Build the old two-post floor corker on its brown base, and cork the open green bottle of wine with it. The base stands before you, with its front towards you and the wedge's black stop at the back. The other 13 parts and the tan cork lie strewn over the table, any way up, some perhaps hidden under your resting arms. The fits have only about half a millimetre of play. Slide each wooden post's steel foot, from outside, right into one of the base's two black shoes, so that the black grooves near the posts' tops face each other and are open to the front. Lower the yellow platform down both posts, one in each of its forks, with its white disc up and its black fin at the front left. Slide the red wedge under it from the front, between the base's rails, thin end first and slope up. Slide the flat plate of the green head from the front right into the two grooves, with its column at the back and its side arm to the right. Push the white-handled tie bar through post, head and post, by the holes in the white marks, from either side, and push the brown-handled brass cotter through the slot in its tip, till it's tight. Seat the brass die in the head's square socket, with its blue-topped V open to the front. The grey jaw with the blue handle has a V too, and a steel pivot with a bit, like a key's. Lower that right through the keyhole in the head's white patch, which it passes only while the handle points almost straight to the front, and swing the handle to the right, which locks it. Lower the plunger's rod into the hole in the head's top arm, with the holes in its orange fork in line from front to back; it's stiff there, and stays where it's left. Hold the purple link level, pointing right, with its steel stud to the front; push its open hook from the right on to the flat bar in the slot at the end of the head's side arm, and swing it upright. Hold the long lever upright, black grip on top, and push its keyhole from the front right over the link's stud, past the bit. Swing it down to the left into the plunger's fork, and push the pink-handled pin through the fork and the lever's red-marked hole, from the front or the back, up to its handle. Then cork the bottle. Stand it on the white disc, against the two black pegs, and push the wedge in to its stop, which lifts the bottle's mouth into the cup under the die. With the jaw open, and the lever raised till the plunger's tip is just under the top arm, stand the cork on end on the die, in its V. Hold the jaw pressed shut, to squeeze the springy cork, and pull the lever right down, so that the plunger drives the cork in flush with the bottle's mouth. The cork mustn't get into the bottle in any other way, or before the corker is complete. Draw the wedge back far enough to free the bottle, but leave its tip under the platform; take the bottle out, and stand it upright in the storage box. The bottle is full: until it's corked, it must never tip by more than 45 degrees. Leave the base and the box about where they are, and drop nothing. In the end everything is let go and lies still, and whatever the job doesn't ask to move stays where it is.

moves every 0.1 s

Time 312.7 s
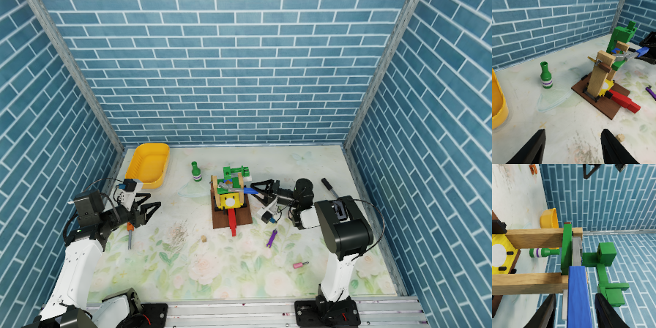C550 R504688376404501529500400500040 L423676357560539569578490438053

R527498485 L477529504474486507487
R528493480 L476529503474486507492
R526490474500497500500 L475528502473487507500
R524487473493499503500 L474526501473487507500
R523485476485502506500 L473525501473487508500
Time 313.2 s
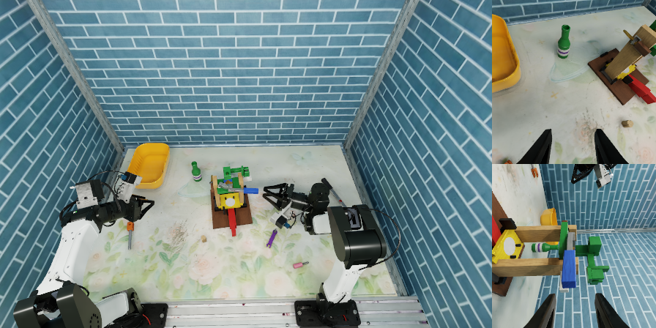C550 R515684370405500531501400501040 L414683360547563562587480455043

R520488481478504509500 L473525499473487508500
R516489485474505511500 L473525498472487508500
R514490488472506512500 L473525496472487507500
R514490489472507513500 L473524495472487507500
R514491490471507514500 L474524493472486507500
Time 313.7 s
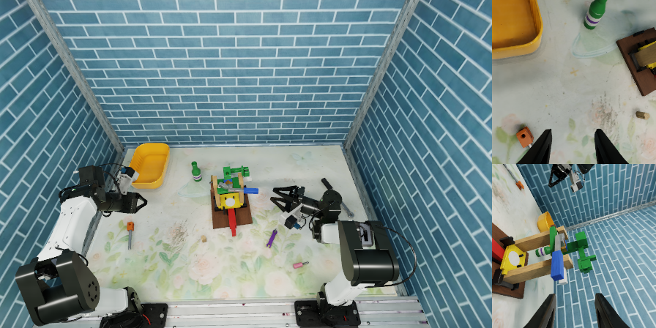C550 R522679364407497536513404526040 L405690363533582546594478474043

R514495493470508514500 L474523493472486508500
R514496496470509514500 L474523492471486508500
R515496497470509514500 L473523492471487508500
R515497498469510515500 L473523491471486508500
R516498498467510515500 L474523490471486508500
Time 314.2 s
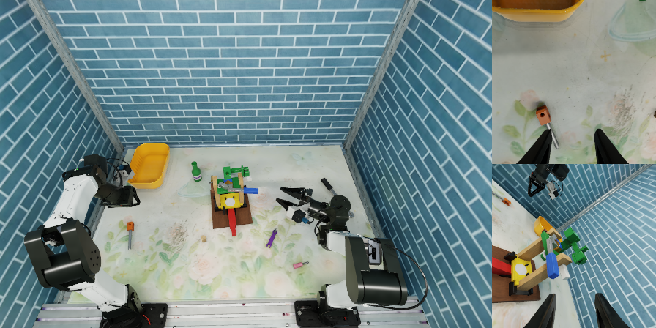C550 R526675361411496545529419550040 L395696366519595524598481495043

R516499498467510515500 L475523489471486509500
R516500499467510515500 L475523488471487509500
R516503499466510516500 L477523487471488508500
R516506498465510516500 L479523486471488508500
R516506497466510516500 L482523482471489507500
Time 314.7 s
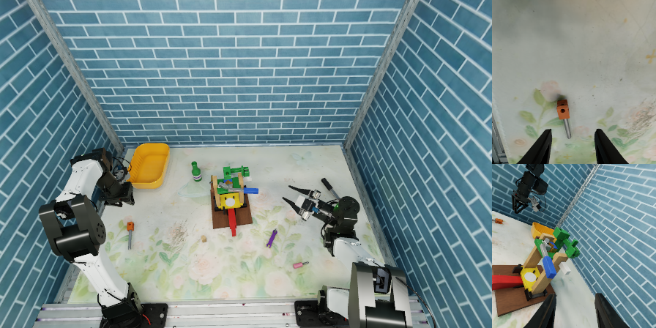C550 R532669359416497554545443568040 L386704368509600499599492513043

R516506495466510517500 L484524478471490506500
R514506495470509515500 L492527469474493504500
R512507496474508513500 L498528464478495502500
R510507497478507511500 L502526462481497500500
R508507498481507509500 L503523466483498500500
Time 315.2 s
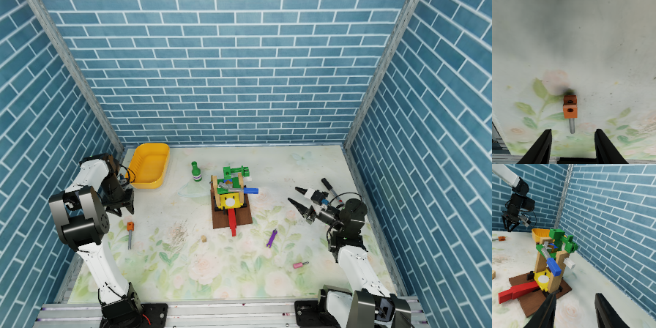C550 R536668357420501560557469576040 L384713362507598479598497520043

R509503496482507510500 L502516476488499500500
R510500495483508510500 L501511483490499501500
R510498495484508510500 L499509486492499501500
R507500497487506507500 L499508487492500501500
R507501498488505506500 L499507486492500500500
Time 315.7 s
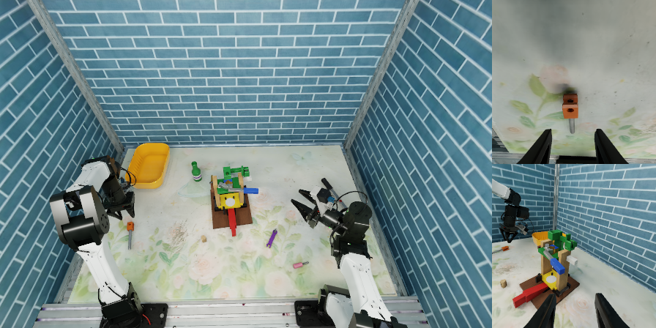C550 R538667354424503564563486576040 L384715361507597477598498521043

R507500498489505506500 L500507486492500500500
R507498496489506507500 L501506487492500500500
R506496495490506507500 L501503489494500500500
R506497496491506506500 L501501492496500500500
R505499498493505504500 L501499495
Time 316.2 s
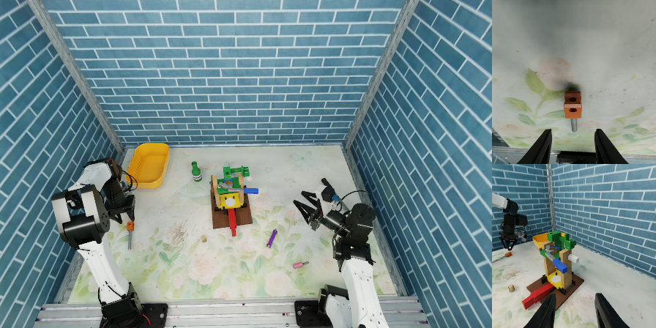C550 R539665352426505567567497574040 L384717357507595471598499521043

R504501500494504503500 L501499498
R504501502496503502500
R504500502497503501500
R503499502498503501500
R503499502
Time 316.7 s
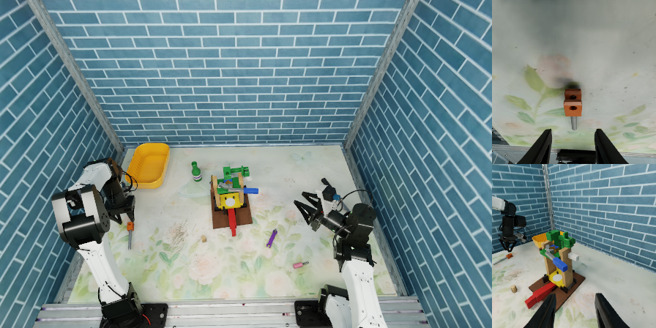C550 R540666352427506568568501573040 L385717357507595470598499521043

R502499501
R501498501
R501498500
hold
hold
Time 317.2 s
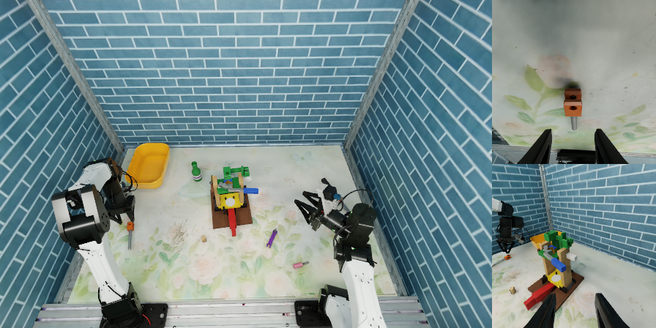C550 R540665352428507569569502572040 L385717357507595470598499521043

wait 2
L499507501
L499514501502500500500
L499518502
L499518502
L499515503503500501500
L499514501
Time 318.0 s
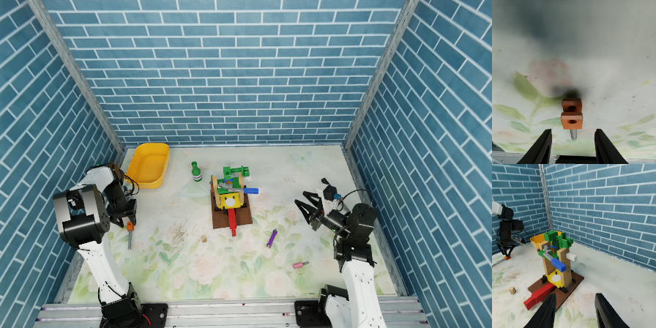C550 R540665352428507569570502572040 L385722355507595469598499521043

L499512501
L499508503
L499507503502500500500
L499507501
L499507500
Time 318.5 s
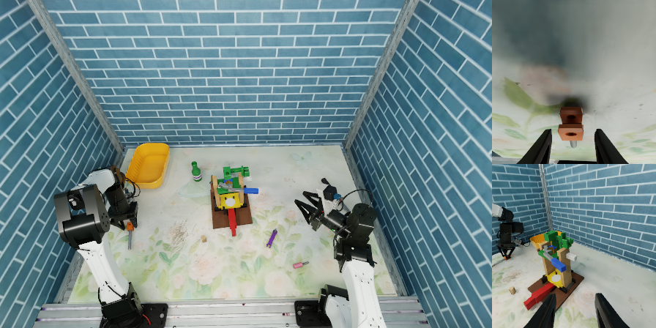C550 R540665352428507569570502572040 L385725354507595469598499521043

L499506500
L498504502
L498502503
L498502503
L498501503
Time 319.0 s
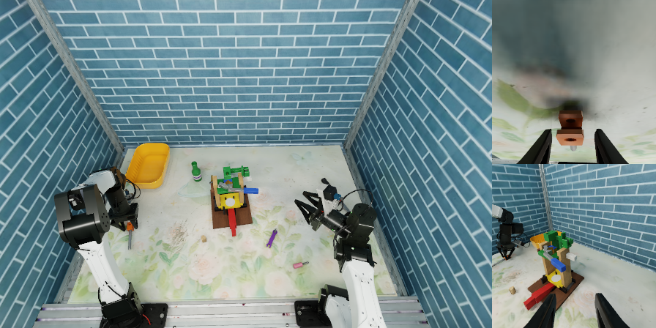C550 R540665352428507569570502572040 L386725354507595469598499521043

L498501502
L498501502
L499501501
hold
hold
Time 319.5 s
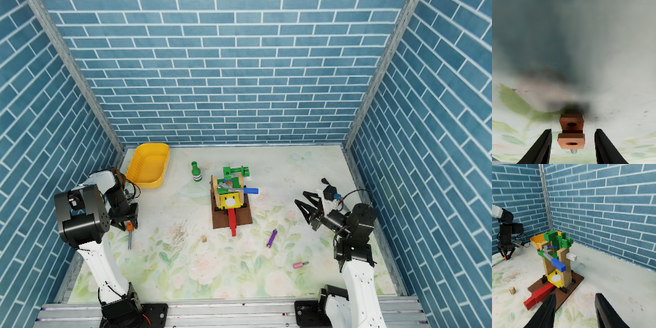C550 R540665352428507569570502572040 L385726354507595470598500521043

L499499500500500500460
L499499500499500500460
L500499500499500500479
L500499500500500500481
L500499501500500500481
L500499500500500500481
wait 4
L501491500499500500490
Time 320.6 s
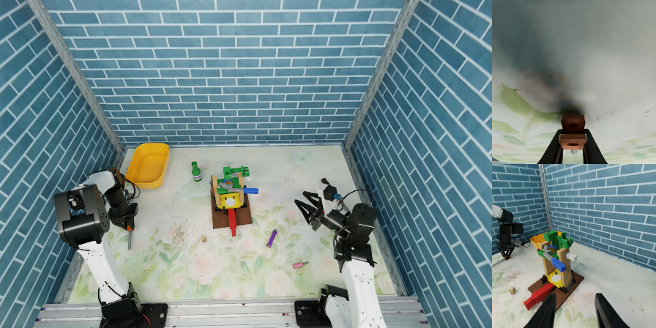C550 R540665352428507569570502572040 L385726354507595470598500522020

L501483499
L501471499
L501461498499499501490
L512452508505499506490
L522446518512499511490
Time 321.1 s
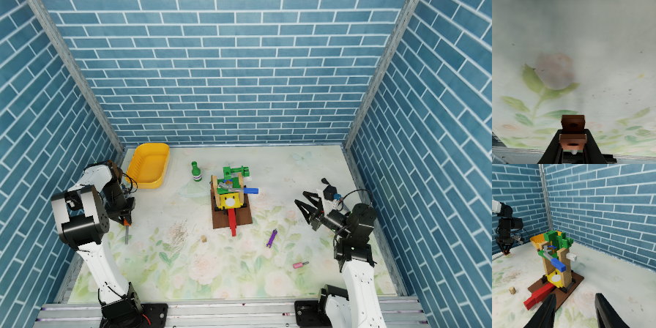C550 R540665352428507569570502572040 L385716357505596472597501522020

L536446524518500513490
L545448527522500514490
L548452525524499512490
L547453525527497510490
L547454525529497508490
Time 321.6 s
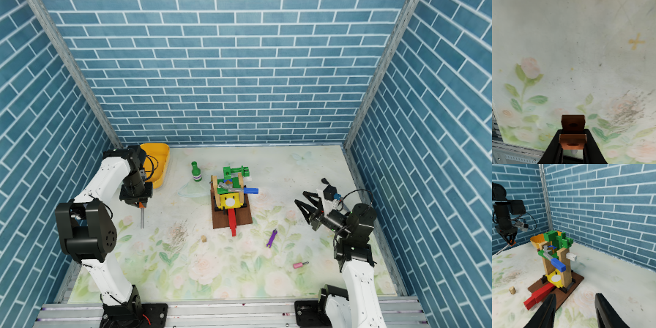C550 R540665352428507569570502572040 L405697365491600497598510517020

L547453525530497507490
L547453524531498505490
L547452525531498504490
L546449528533499503490
L547445530534499503490
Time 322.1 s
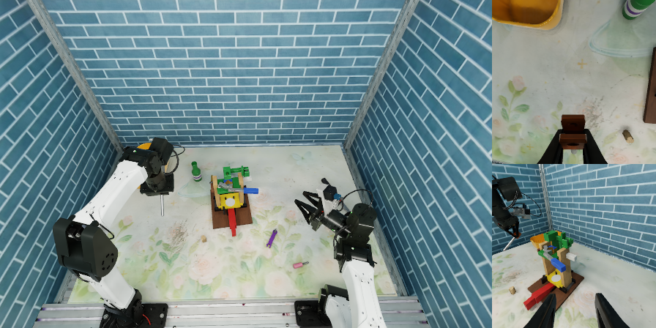C550 R540665352428506569570502572040 L426683370485595527598511514020

L547442531536499502490
L548439531536499501490
L548437531537499501490
L549434531537498500490
L551435529537498500490
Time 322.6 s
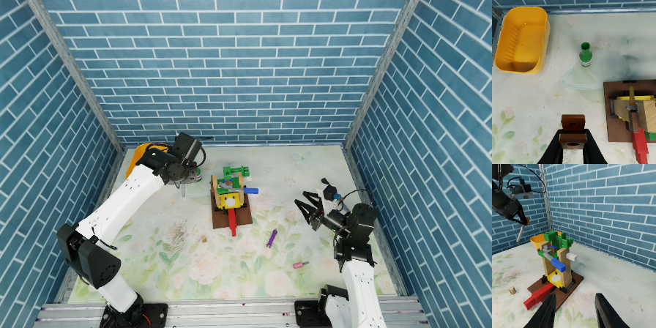C550 R540665352428506569570502572040 L447664377485579560599511511020

L553438528535497500490
L554445525533496500490
L554449521532495498490
L548454513529495496490
L542456508526495494490
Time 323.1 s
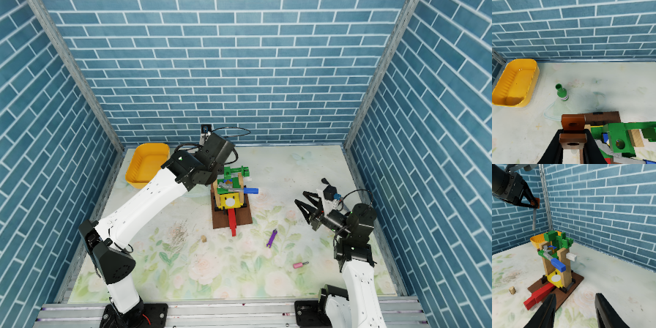C550 R540665352428506569570502572040 L469649381486556582599510510020

L536460505524494493490
L534470503521495492490
L531479501518496492490
L528486501516497492490
L520489502513497493490
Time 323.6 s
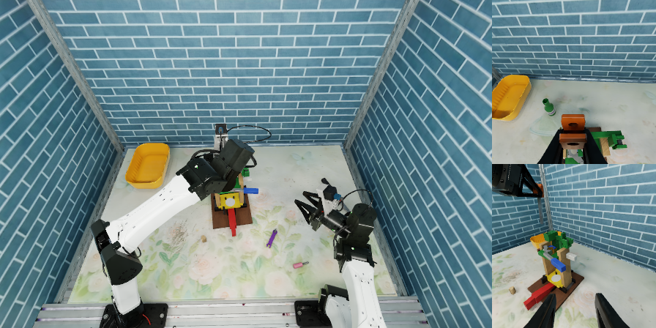C550 R540665352428507569570502572040 L481642380488542590599505511020

L512498504509496494490
L507501505507496495490
L505505504506497495490
L505506503506498496490
L504502503506498495490
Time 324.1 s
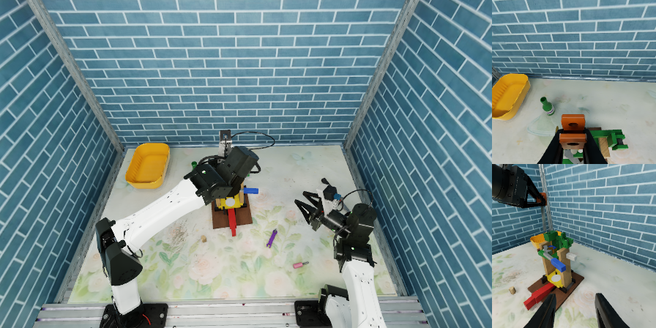C550 R540665352428507569570502572040 L482648380486541590599507512020

L503495502507498494490
L503491501507498493490
L502492500507498493490
L502491500506499494490
L502491499505499494490
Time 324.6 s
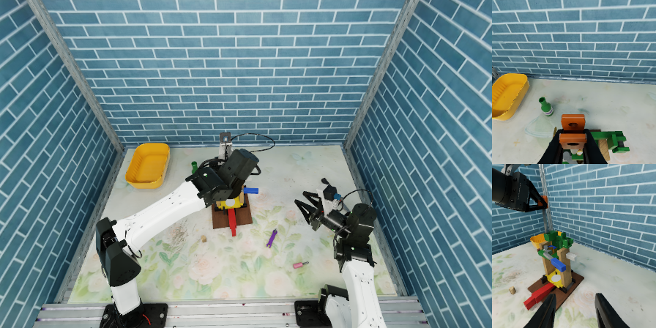C550 R540665352428507569570502572040 L482649381486539591599505513020

L502491499504499495490
L502491499504499495490
L502491499504499495490
L502492499504499495490
L502492499504499496490
L501492499503500497490
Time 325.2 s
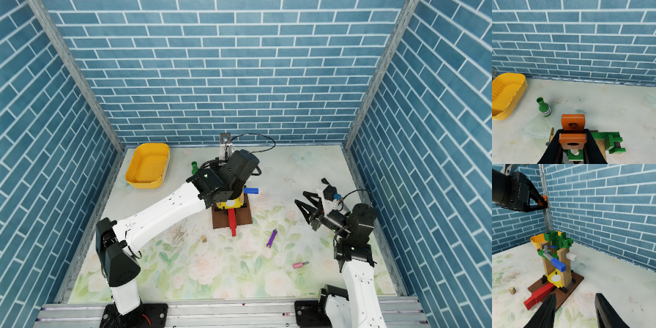C550 R540665352428507569570502572040 L483649381487538591599502513020

L499492500503499498490
L498494500
L498496500
hold
hold
